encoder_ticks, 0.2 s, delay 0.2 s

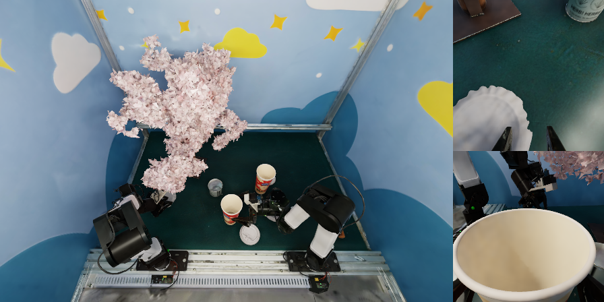R joints 45 103 16 82 -47 -3, 179 13 126, 4 100 -7, 100 -4 -2, 91. L joints 35 80 31 -30 44 76, 244 329 50, 50 -51 -70, -71 -71 1, 31. Camera -132 56 888, 64 -1 -77, 0 -100 1
2561,3223,2231,2983,1510,2008,91,2446,2961,2400,1710,2552,2907,31

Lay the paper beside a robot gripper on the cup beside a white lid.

2496,3055,2205,2748,1456,1930,92,2463,3034,2373,1795,2555,2930,31
